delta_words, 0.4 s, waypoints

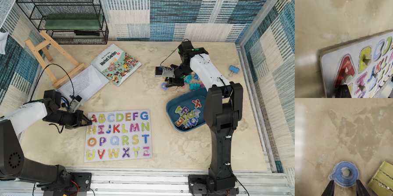R 93 753 408, -49 87 -2, -3 1 100, 28. L -281 773 207, 64 77 2, 77 -64 5, 0. Camera 791, -1 92 40, 100 1 0

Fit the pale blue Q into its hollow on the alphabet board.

R left 8 down 19 away 3 tipaway 1 ccw 1 open 1 L left 7 down 13 near 6 tipnear 2 tipleft 3
